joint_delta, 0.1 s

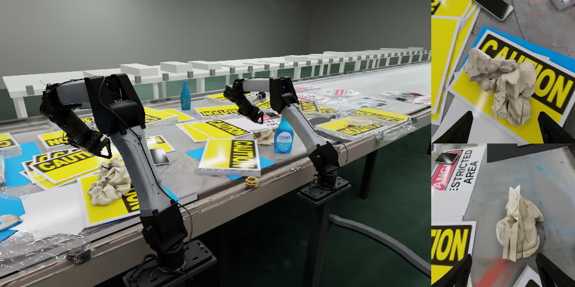R joints -2 142 135 -72 46 88, 510 -452 129, 10 -73 -68, -99 2 -17, 80. L joints 16 116 106 -71 34 81, 430 332 169, 28 -50 -82, -92 -38 -8, 79. Camera -490 542 534, 75 -56 -36, -60 -80 0

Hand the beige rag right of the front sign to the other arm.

R500496496516503499500 L510475527470534511501
